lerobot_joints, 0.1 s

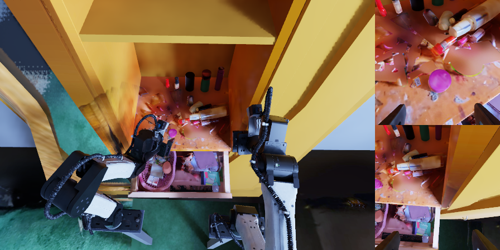R joints -3 48 62 -57 -7 -7, 245 -220 276, 74 10 -67, 13 -99 0, 75. L joints -26 84 21 32 0 0, 330 71 76, 78 -38 -50, -44 -90 0, 72. Camera -127 -37 895, 54 2 -84, 5 -100 2
{"right_j1.pos": -2.8, "right_j2.pos": 48.2, "right_j3.pos": 62.4, "right_j4.pos": -56.7, "right_j5.pos": -7.4, "right_j6.pos": -6.7, "right_grip.pos": 80, "left_j1.pos": -25.8, "left_j2.pos": 83.8, "left_j3.pos": 21.4, "left_j4.pos": 32.1, "left_j5.pos": 0.2, "left_j6.pos": 0.1, "left_grip.pos": 76}

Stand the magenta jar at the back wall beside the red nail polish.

{"right_j1.pos": -2.8, "right_j2.pos": 48.2, "right_j3.pos": 62.4, "right_j4.pos": -56.7, "right_j5.pos": -7.4, "right_j6.pos": -6.7, "right_grip.pos": 80, "left_j1.pos": -25.5, "left_j2.pos": 86.3, "left_j3.pos": 22.9, "left_j4.pos": 35.7, "left_j5.pos": 0.9, "left_j6.pos": 0.4, "left_grip.pos": 77}
